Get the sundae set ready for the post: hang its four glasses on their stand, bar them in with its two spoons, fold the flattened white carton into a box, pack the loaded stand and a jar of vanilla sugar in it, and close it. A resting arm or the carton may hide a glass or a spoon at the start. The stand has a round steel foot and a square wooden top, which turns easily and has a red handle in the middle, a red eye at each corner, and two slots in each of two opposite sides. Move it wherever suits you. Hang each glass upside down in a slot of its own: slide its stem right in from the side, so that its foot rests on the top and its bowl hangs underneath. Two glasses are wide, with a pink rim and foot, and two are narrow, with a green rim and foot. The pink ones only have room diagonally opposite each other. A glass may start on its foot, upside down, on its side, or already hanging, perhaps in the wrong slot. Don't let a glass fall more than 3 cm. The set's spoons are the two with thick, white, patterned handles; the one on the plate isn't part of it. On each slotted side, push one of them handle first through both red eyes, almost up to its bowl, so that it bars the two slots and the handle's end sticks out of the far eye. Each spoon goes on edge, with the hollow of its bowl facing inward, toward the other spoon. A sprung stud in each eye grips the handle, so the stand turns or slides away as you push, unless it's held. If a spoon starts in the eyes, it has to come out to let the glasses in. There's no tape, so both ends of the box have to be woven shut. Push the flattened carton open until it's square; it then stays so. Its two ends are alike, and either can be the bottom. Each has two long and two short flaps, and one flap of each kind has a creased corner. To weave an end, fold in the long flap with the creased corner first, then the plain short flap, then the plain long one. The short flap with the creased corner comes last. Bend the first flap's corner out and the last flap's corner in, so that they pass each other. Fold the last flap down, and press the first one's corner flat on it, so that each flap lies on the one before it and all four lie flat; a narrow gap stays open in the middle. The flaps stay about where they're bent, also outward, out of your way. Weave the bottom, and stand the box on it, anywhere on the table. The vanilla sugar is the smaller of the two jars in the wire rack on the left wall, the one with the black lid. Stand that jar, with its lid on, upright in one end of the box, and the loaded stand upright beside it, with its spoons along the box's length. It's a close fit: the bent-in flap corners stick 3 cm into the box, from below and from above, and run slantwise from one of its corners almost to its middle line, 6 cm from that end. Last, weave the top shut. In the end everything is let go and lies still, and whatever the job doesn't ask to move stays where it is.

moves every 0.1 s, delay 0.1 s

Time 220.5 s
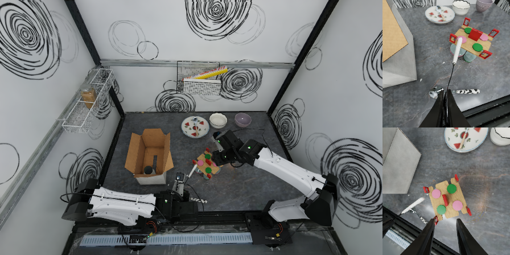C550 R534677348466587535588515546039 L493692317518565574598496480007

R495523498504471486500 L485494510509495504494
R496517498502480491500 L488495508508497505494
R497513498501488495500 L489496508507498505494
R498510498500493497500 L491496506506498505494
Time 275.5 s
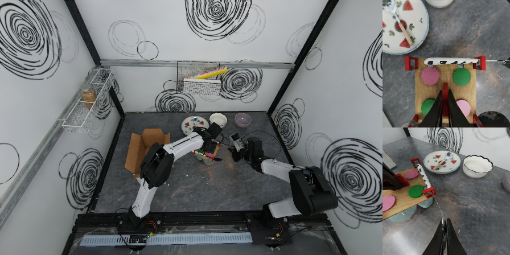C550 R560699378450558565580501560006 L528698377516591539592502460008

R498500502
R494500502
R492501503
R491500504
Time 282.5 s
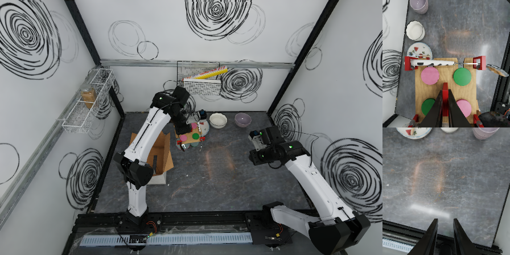C550 R579672346488592538596501528029 L497648369537590524517519403008

L448471494518514499492
R498499501 L450474497518511499492
R499499501 L452475499518509498492
R499499501 L453475500518508498492
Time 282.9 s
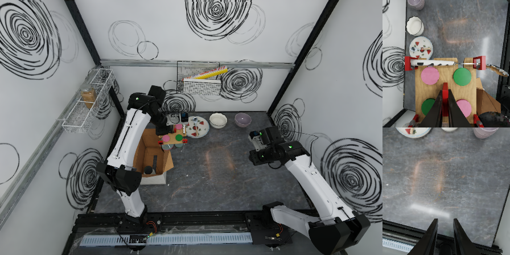C550 R579672346488592538596501528029 L478647366538589525511522403008

R498499501 L455477500519508498492
R499499501 L456479499519508499492
R499499501 L458480498519508500492
L459480499520508500492
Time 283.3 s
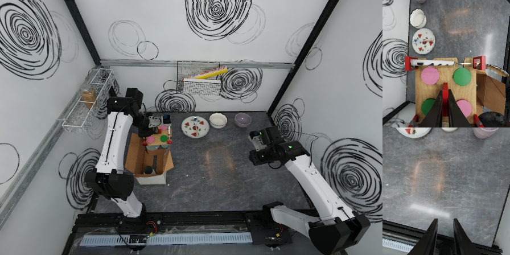C550 R579672346488592538596501528029 L461647364538588529511527404008

L465481499520508500492
L470481499519508500492
L485479502517508500492
L497478504516508500492
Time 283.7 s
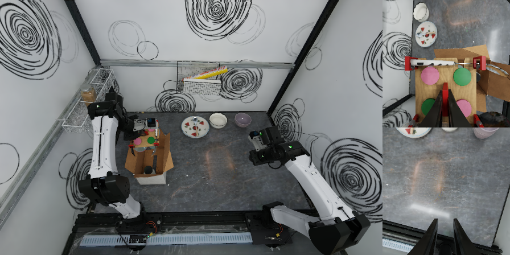C550 R579672346488592538596501528029 L448648363538586534511532406008

L505478504514508500492
L507478504513507500492
L506479504513505500492
L505479504512504500492
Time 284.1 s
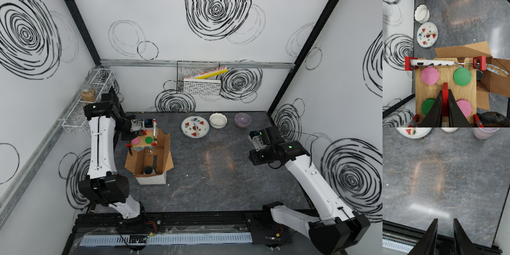C550 R579672346488591539596501528029 L448647363540585535508534406008

L504480504512504500492
L503483504510503500492
L502488505507502500492
L500493505504500501492
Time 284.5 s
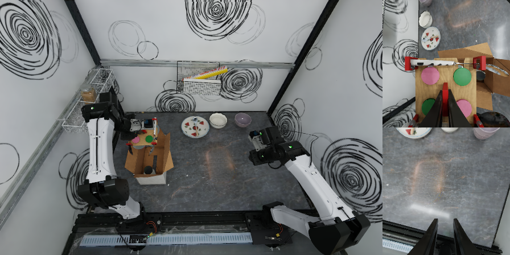C550 R579672346488591539596501528029 L449643363541582540505542409008

L499497504
L499500503
L499501502
L499502501
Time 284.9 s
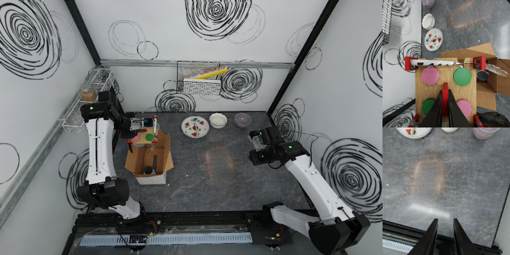C550 R579672346488591539596501528029 L450642364541581542505544410008

L499502501
L498502501
L498502501
L498502500
L498502500
L498502501
L498502500
L498502500
